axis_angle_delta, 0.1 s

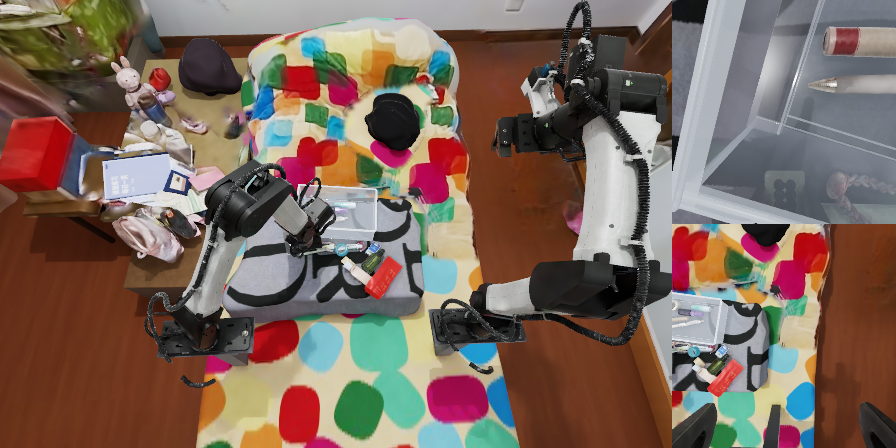R 273 -352 474, 47 1 -88, 1 -100 0, 94. L 293 105 24, 28 7 -96, 18 -98 -1, 23. Camera -174 21 996, 48 -2 -88, -4 -100 0

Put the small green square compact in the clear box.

right position: 0.0 0.0 0.0
left position: 0.3 -0.2 1.9; rotation: -0.36 -0.93 0.00 0.3; gripper: 1.2
